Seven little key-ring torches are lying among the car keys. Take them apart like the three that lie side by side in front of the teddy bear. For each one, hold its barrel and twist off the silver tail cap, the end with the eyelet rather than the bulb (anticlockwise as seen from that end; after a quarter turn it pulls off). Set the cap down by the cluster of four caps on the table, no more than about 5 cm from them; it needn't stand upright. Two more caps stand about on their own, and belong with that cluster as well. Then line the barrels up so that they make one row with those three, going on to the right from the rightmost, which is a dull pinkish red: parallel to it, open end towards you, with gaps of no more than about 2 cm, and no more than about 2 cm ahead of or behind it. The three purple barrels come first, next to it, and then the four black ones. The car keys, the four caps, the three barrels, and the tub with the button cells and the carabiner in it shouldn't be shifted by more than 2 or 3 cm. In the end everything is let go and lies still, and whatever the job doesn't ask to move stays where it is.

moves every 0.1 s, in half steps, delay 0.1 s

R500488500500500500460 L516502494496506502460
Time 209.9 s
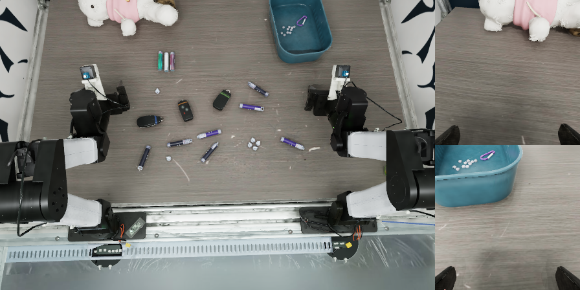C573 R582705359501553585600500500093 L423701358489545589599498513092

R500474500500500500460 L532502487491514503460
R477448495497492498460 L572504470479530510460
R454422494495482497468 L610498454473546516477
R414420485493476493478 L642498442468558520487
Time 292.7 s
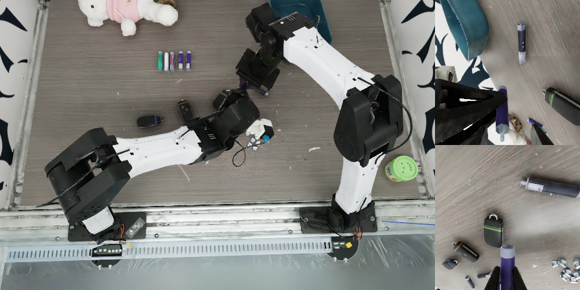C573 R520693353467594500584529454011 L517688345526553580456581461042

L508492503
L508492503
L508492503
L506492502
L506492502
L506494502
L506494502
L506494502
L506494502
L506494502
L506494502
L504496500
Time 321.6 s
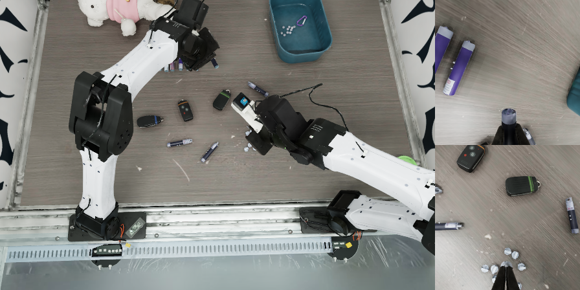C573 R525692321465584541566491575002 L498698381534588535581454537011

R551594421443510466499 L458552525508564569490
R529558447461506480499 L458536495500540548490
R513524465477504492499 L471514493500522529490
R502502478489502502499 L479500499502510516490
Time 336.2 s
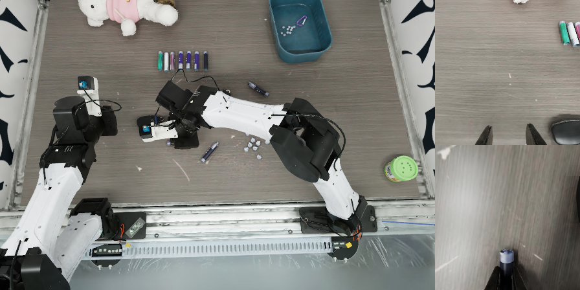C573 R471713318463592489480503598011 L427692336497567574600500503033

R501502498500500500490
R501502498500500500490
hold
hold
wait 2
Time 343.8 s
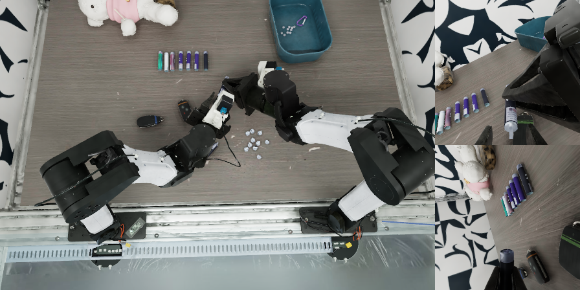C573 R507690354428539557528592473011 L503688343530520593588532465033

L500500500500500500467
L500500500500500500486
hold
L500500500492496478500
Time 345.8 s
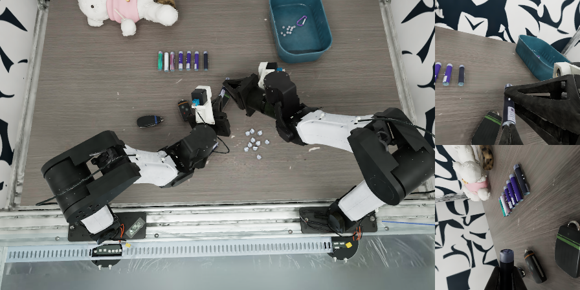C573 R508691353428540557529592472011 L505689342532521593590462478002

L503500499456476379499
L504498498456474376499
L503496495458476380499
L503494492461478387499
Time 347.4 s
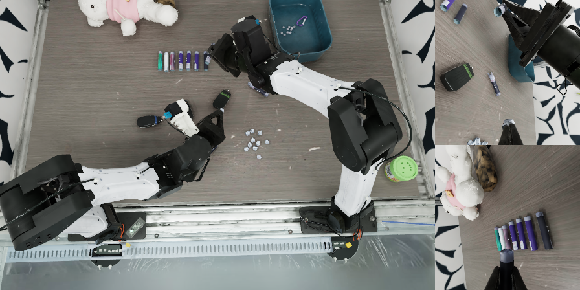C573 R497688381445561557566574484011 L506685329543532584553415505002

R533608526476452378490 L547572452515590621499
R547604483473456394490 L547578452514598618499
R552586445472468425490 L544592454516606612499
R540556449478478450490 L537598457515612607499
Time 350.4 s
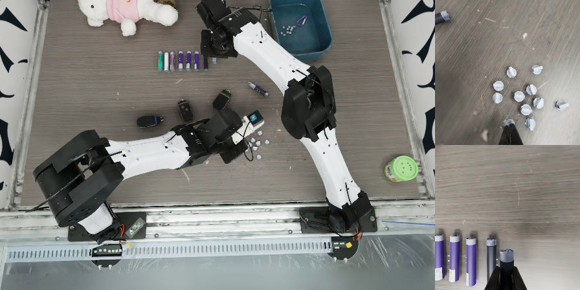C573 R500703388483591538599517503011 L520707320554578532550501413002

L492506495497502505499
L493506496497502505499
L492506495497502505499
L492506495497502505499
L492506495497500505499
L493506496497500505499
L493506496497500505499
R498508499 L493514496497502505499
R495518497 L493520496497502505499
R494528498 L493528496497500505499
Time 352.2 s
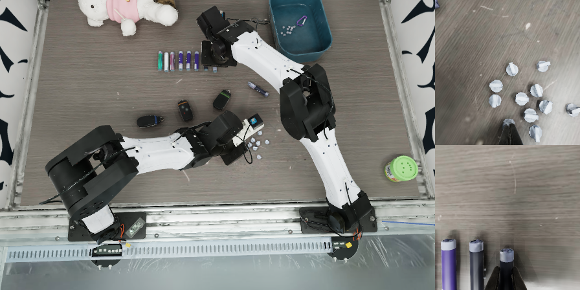C573 R500713386484592537599516503011 L520713320554578532550501413002

R497508505 L488516492
R497508505 L487516491497502505499
R497508505 L487516491497502505499
R497508505 L488514492497500505499
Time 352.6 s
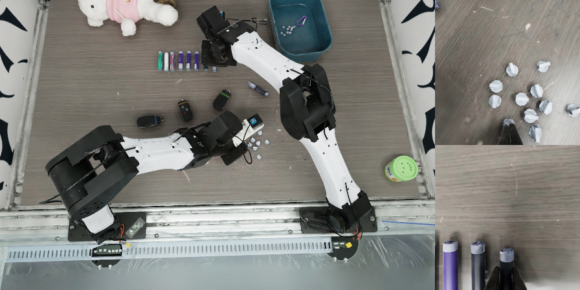C573 R500713387484591537599516503011 L521713320554577532550501413002

R497508505 L488516492497500505499
R497508505 L488514492497500505499
R497508505 L488514492497500505499
R498508503 L488516492497500505499
R497508505 L488516492497500505499
R498508503 L488516492497500505499
R498508503 L487516491496500507499
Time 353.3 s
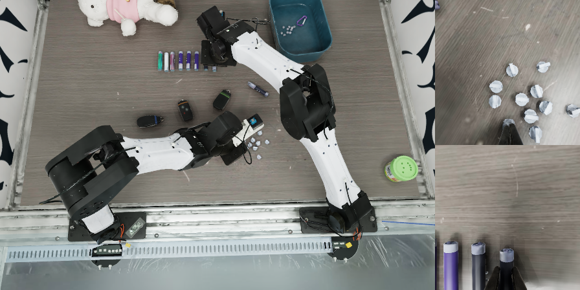C573 R500713387484591538599516503011 L521713320555577532550501413002

R498508503 L487514491496500507499
R498508503 L488514492496500507499
R498508503 L488514492496502507499
R498508503 L487514491496500507499
R498508503 L488514492496500507499
R498508503 L488514492496500507499
R498508503 L488514492496500507499
R498508503 L488514492496500507499
R498508503 L488514492496500507499
R499506502 L488514492496500507499
R499508502 L488514492497500505499
R500506500 L488514492497500505499
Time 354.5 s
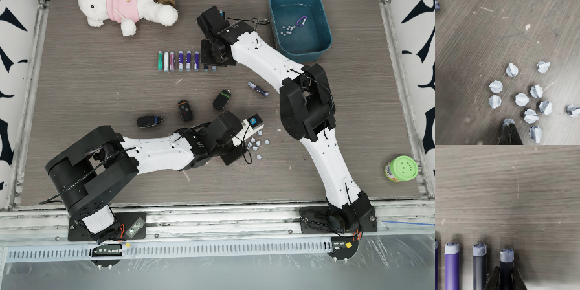C573 R500713387483591538599517503011 L521713320555577532550501413002

R500508500 L488514492497500505499
R501508498 L488514492497500505499
R500502500500500500514 L490504494498500503519
R500494500502500501509 L492494495499500502519
R497460505506500506507 L497470501503500495514
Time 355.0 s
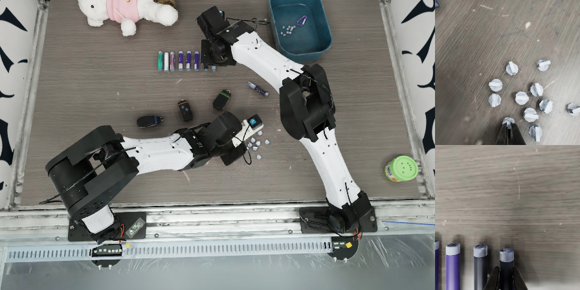C573 R499712388483591539598517503017 L520713320554578532550500413012

R497428505509500508500 L506446506508500488500
R496400507514500511500 L508424510511500483500
R494372510519500515500 L515402514516500479500
R492368509519500515500 L520400520518500476500
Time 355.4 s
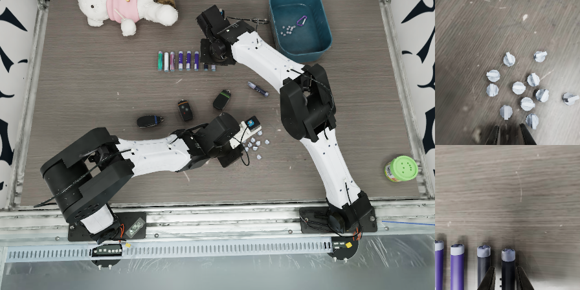C573 R499710388482590540598518504020 L519712318554578531549500413019

R495380508517500514500 L521410519517500478500
R497412505512500510500 L515418517516492482500
R498434503509500508500 L511418519514486485500
R499442502507500507500 L469412533519464486500
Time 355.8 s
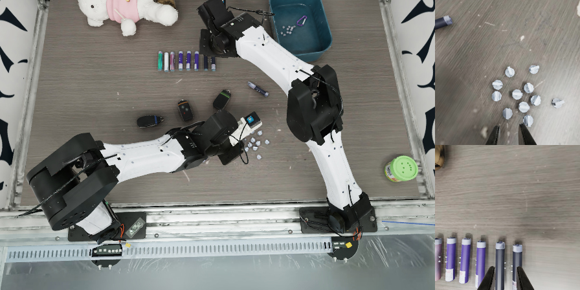C573 R498701389479587545598522505020 L519705319557575534550501414019

R499442502507500507500 L428406549524444485500
R499434502507494504500 L386412562526436486500
R497424501506488502500 L361424572525434487500
R497418482505454489500 L348436581524436489500
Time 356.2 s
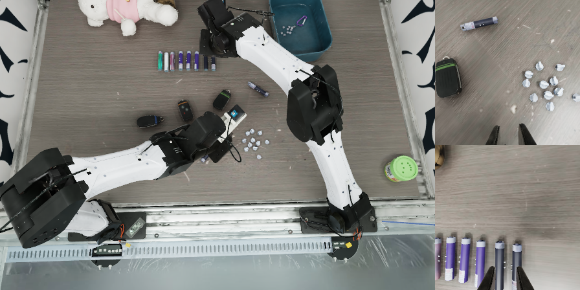C573 R498700389479587544598521506020 L506698323548571551568507427019

R497422465503422476500 L344444580523442491500
R499446413500392467500 L348446574524450492500
R500460371499372461500 L349446572523454494500
R500474334499366464500 L351446568525456495500
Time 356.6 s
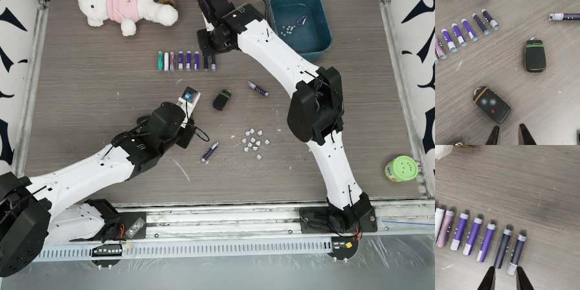C573 R498695383475590536591509539020 L479695334529568568587511452019

R489468317501362472500 L353446570524460496500
R480468313504366483500 L365448565524464496500
R480474321504372491500 L376444563525466497500
R484486326502376497500 L417442551525478497500
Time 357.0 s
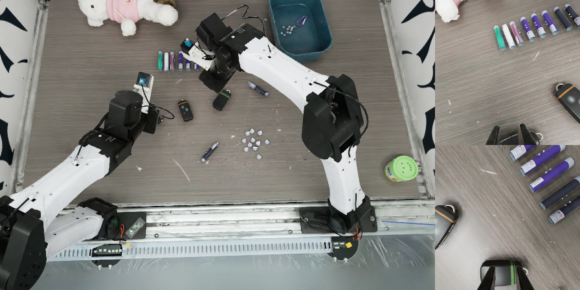C573 R498697355476596514549500587020 L452695342507566575597514478019

R485494331502378501500 L447440545525486497500
R483502334502370508500 L483442534525496497500
R483506334500364512500 L498444529524500496500
R483508363498364518500 L506446528522502495500
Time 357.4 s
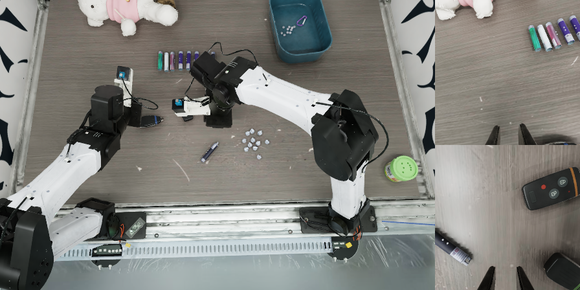C573 R497703328478597496488502599020 L442694345499564577598516487019

R485508390495368523500 L505448525522500495500
R488498433495394523500 L505448525522500495500
R495496456494420520500 L505448525522500495500
R499498468491450513500 L505448525522500495500
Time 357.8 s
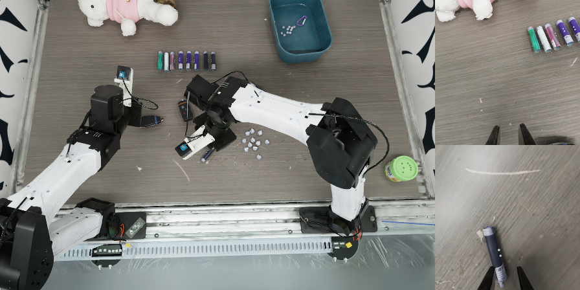C573 R495706313478596482435499576020 L442694345500564577598516487019

R500494474490470508500 L505448525522500495500
R501492479491484503500 L505450525520500494500
R502488482492492502500 L505450525520500494500
R504488483490496501500 L506450523520500494500
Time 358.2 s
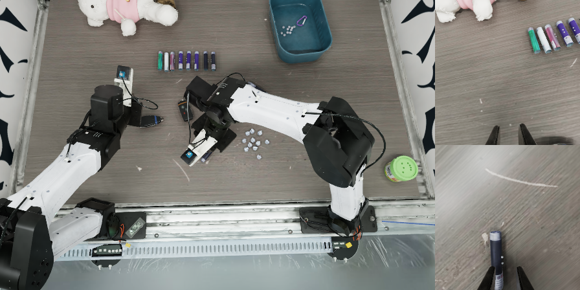C573 R494707312478595479423496564020 L442693345500564577598516487019

R504486483490498501500 L504450524521500497500
R502486482490498501500 L504450524521500497500
R504486483490500501500 L504450524519500496500
R504486483490500501500 L506450523520500494500
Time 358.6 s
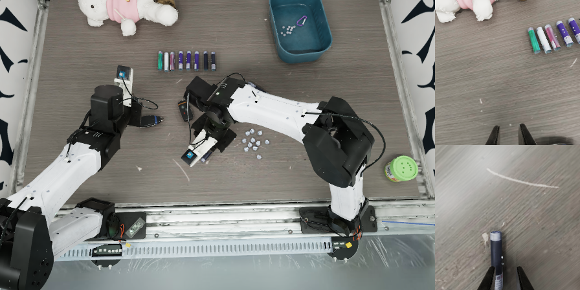C573 R494707312478595479423496563020 L442693345500564577598516487020

R504486483490500501500 L506450523520500494500
R504488483490500501500 L505450525520500494500
R504488483490500501500 L505450525519500496500
R503488485493500500500 L506450523519500496500
R503488488493500500500 L504450524522500495500
R503488488493500500500 L506450523520500494500
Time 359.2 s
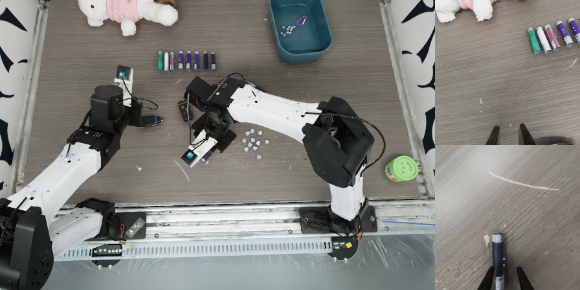C573 R494707311477595477423497563020 L442693346500564577598516487020

R503488488493500500500 L506450523520502494500
R502488489493500500500 L505450522519500496500
R502488489493500500500 L505450522519500496500
R502488489494500501500 L504450524519500496500
R501488491 L504450524519500496500
R501488491 L504450524519500496500
R501488491 L504450524519500496500
R501488491 L505450522519500496500
R501488491 L504450524519500496500
R503490492 L505452522519500496500
R502490494 L505452522519500496500
R501490498 L505452522519500496500
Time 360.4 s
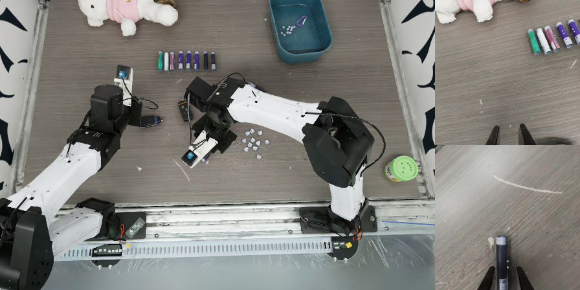C573 R494707310477594475422498563020 L442693346500563578598516487020

R501490498 L503454521519500496500
R500492500 L504454519518500495500
R500492500 L504456519517500496500
R500492500 L504456519517500496500
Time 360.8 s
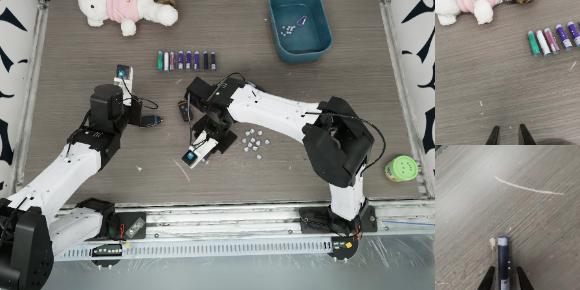C573 R495707310478594475422499563020 L442693346500563578598516487020

R500492500 L503456518517500496500
R498496499500500500520 L503456518517500496500
R498502496498500499520 L504456519517500496500
R498508496498500499511 L503456518517500496500
R496510495 L503456518517500496500
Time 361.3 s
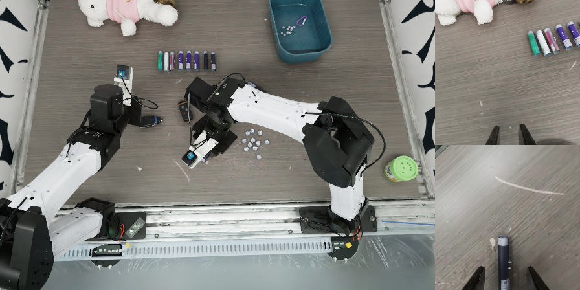C573 R495707310478594475422499563039 L442693346500563578598516487020

R496514495 L504456519517500496500
R494520494498498496500 L503456518517500496500
R494522491 L503456518517500496500
R495526492 L504456519517500496500
R497524493498500496500 L503456518517500496500
R498522496 L503456518517500496500
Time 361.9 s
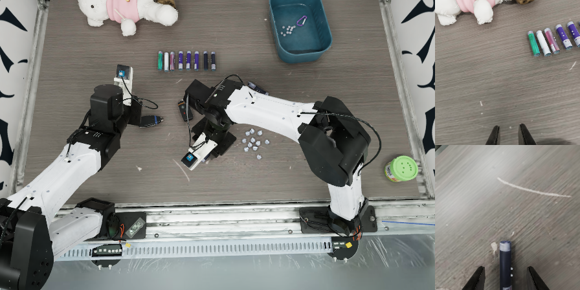C573 R494709309479594473422500563040 L442693346500563578598516487020

R500528496496500495500 L503456518517500496500
R502530494494500494500 L503456518517500496500
R503530492495500492500 L503456518517500496500
R502528494497500493500 L503460518517500496500
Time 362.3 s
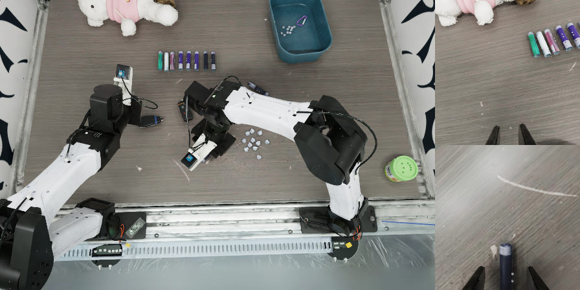C573 R495711309481594472422502563040 L442692346500562579598516488020

R503524495496500495500 L505468515514500497500
R503524495496500495500 L502478511508500498500
R504526493497500493500 L503486507
R504528493495500492500 L503488507
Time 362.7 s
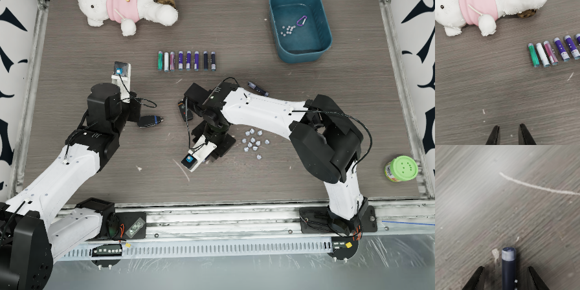C573 R495713308482594471422504562040 L442689348501558582598515488020

R500500500500500500500 L501488506
L502490504
L502490504
L502490504
R500502500500500500460 L502490504503500499514
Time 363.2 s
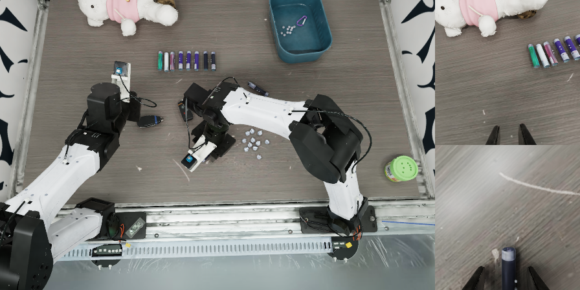C573 R495713308482594471422505562040 L442689348501558582598515488020

R500502500500500500460 L502490504503500499514
R500502500500500500484 L502490504503500499507
R500502500500500500490 L502492504
R500502500500500500490 L503496502
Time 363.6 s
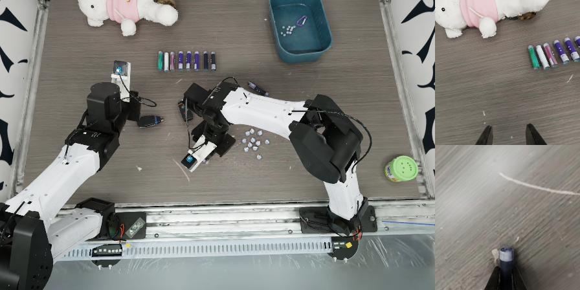C573 R495713308482594471422505562011 L443688348501557582598515489033

R500502500500500500490 L502498501
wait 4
R496476502504500505490
R491452506509500513490
R487428509512500518490
R485406512516500522490
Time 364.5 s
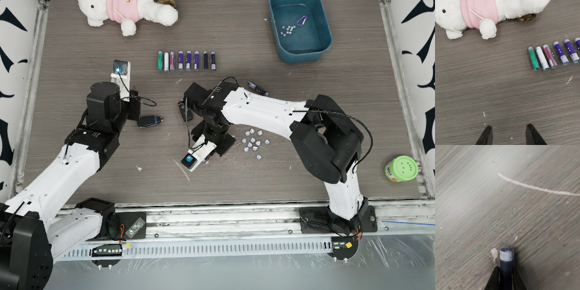C573 R494711309481594472422503562011 L443687349501557582598515489033

R487416509512506518490
R494438506506512509490
R499456509498544499490
R501462513492574495490
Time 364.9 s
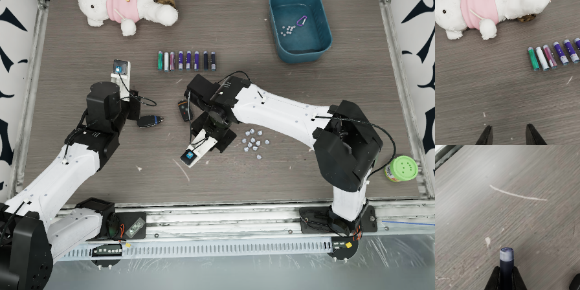C573 R493701310473594478424493564011 L443687349501557582598515489033

R506456532487606494490
R509456549485626493490
R513462572483640494490
R517466592481646497490
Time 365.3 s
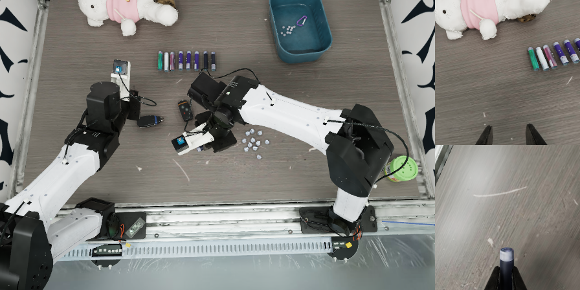C573 R494697312469593483459503591011 L443687349501557582598515489033

R523470608478650500490 L517500499503504502500
R525472616478650505490 L533500500507506504500
R524470622477650509490 L579498496515514507500
R522468628480648513490 L610502492519518512500
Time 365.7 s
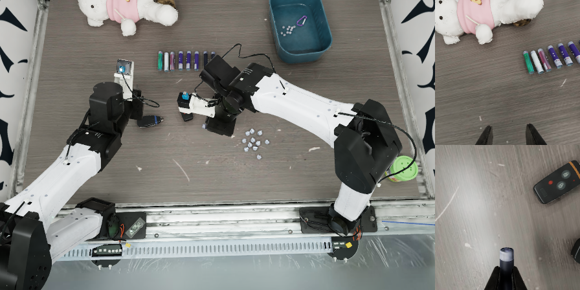C573 R498696326465593495528516595011 L447686349504554584598516486033

R519464636481648519490 L635512487520518513500
R517466644480648523490 L638518484523514512500
R517474644478646526490 L639512487527510510500
R521480642477646528490 L639502492532508506500
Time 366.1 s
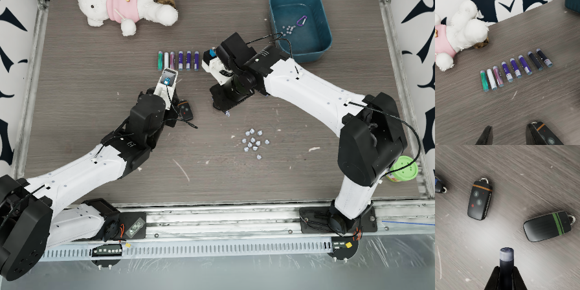C573 R503693343461591509581530551011 L473686346517545588592524470033

R519480629478636531490 L633488512538510500500
R516474620482628531490 L629478526543512497500
R512474596490602527490 L590478537538510493500
R507476578496578521490 L556482538533508493500
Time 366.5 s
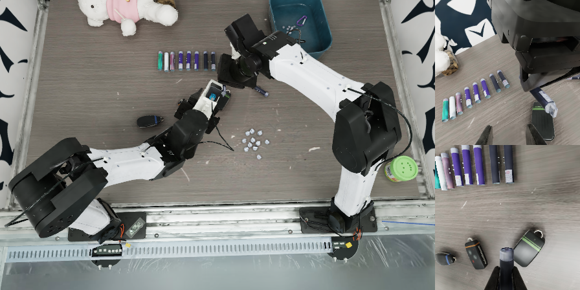C573 R506692358460589521590543490011 L497688347527532591588531463033

R505480555503552514490 L522482528523504494500
R501482546506532509490 L508488517514502497500
R503484540509522504490 L499496509507500500500
R502484537511516502490 L497506505
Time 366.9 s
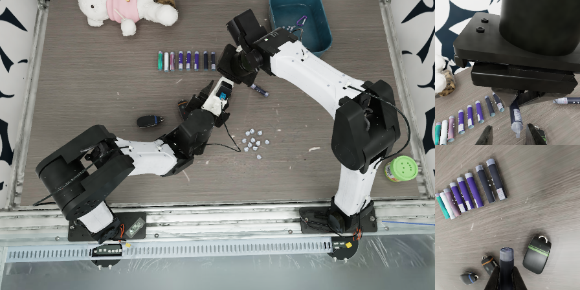C573 R507691361460588525583546468011 L503685350530520593588532465033

R502484537512512500490 L495514504
R502484537512510500490 L495520504
R502484537513510501490 L493522503
R503486535512510500490 L493522503497500505500
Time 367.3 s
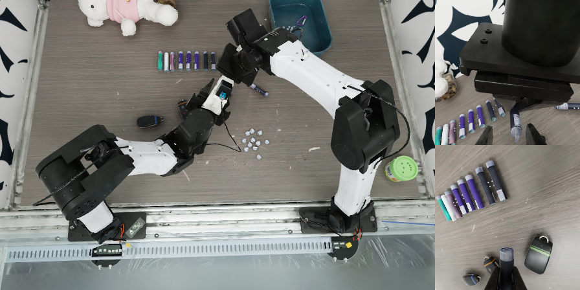C573 R507691362460588525582547466011 L503683351531518593588532465033

R504486534512510500490 L493524503497500505500
R504488534512508500490 L493524503495500504500
R504486534512508500490 L493524503495500504500
R504486534512508500490 L494526501496500507500
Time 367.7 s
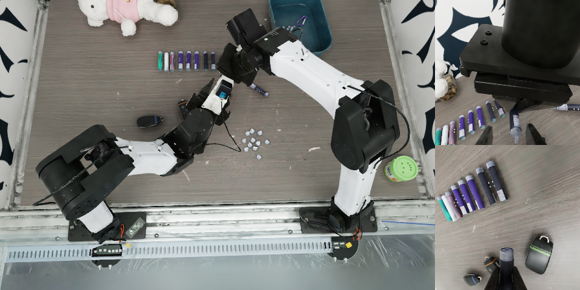C573 R507691362460588526581547466011 L503683351531518593588532465033

R504486534512508500490 L494526501496498507500
R504488534512508500490 L494526501496498507500
R504486534512508500490 L494526501494498506500
R504488531512508500490 L494526501494500506500
R502488527510508499490 L494526501496500507500
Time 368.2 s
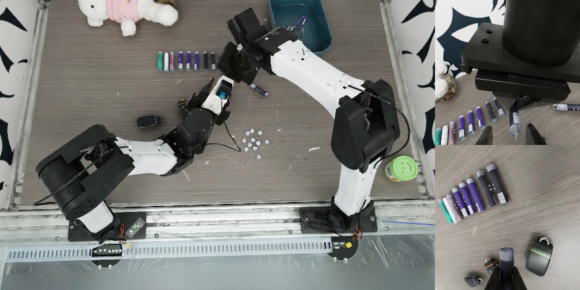C573 R507691363460588527581547466011 L503683351531518593588532465033

R501488524510506499490 L494526501496500507500
R501490524510506499490 L494526501496498507500
R499490523509506501490 L494526501494498506500
R500490522509506501490 L494526501494498506500
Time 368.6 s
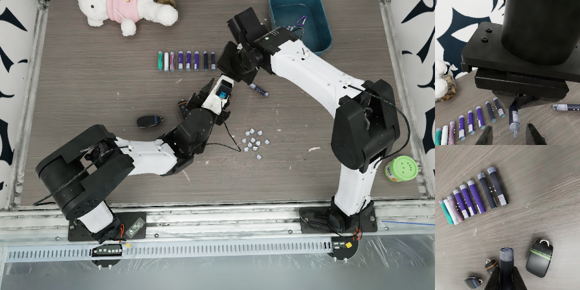C573 R507691363460588527581547466011 L503683351531518593588532465033

R500490522509506501490 L494526501496500507500
R500490522507506500490 L494526501496500507500
R501492520507506500490 L494528501496500507500
R501492520507506500490 L493528500494498506500
R501496510504502500490 L496530500494498510500
R500502500500500500490 L498534499492496516500
L501536503492498516500
